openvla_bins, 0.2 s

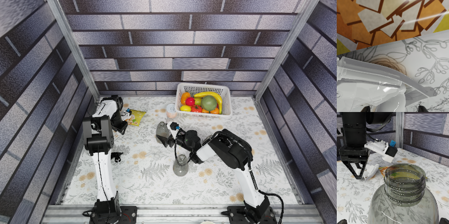R -29 104 925, -84 -40 37, 55 -64 54, 86. L -293 116 1011, -5 67 74, 87 39 -30, 47. Camera 884, 0 -63 -77

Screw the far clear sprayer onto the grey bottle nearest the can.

128 128 128 128 128 128 225 128 128 128 128 128 128 125
